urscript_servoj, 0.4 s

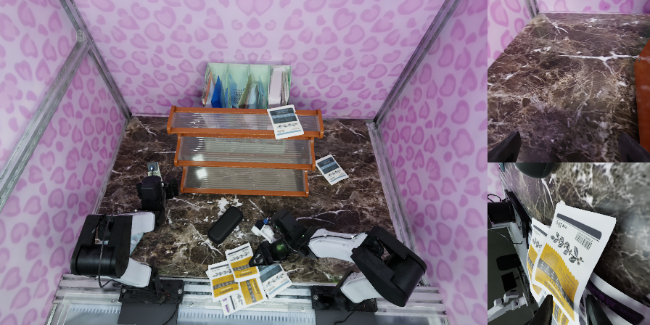R joints 47 86 26 0 -48 38, 93 -25 42, -32 75 -58, 21 -54 -81, 32. L joints -1 89 24 34 -15 -3, 372 346 62, 81 25 -53, 24 -97 -9, 90. Camera -97 1 973, 52 2 -85, 4 -100 -1
servoj([0.8202, 1.5037, 0.4488, 0.0008, -0.8367, 0.6588]) # right
rq_move(164) # right
servoj([-0.0168, 1.5500, 0.4139, 0.5873, -0.2557, -0.0525]) # left
rq_move(0) # left

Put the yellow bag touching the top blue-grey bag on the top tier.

servoj([0.8288, 1.4740, 0.4660, -0.0321, -0.8427, 0.6781]) # right
rq_move(255) # right
